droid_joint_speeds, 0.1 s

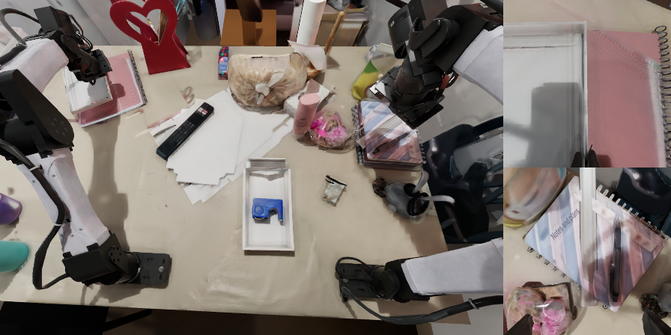R joints 9 101 89 -66 26 61, 378 -325 181, 27 -39 -88, -82 -58 1, 80. L joints 20 146 128 -35 -4 -7, 593 539 62, 54 28 -79, 47 -88 0, 3. Camera 57 -10 580, 37 4 -93, 5 -100 -2

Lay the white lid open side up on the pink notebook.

[0.00, 0.00, 0.00, 0.00, 0.00, 0.00, 0.13, 0.01, 0.06, 0.02, 0.02, 0.03, -0.01, 1.00]
